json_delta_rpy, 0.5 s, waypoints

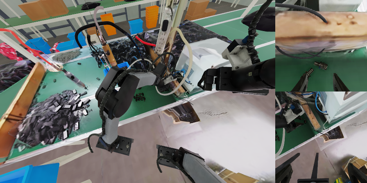R 270 -224 302, 46 -1 -89, 1 -100 2, 93. L 423 -109 41, 27 -57 -77, -90 -44 1, 43. Camera 56 1 550, 50 17 -85, 19 -98 -8

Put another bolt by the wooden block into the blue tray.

{"right": {"position": {"x": -0.1, "y": 0.1, "z": 0.0}}, "left": {"position": {"x": 16.2, "y": -18.7, "z": -18.7}, "rotation": {"roll": -0.6, "pitch": -0.8, "yaw": 0.1}, "grip": 0.47}}
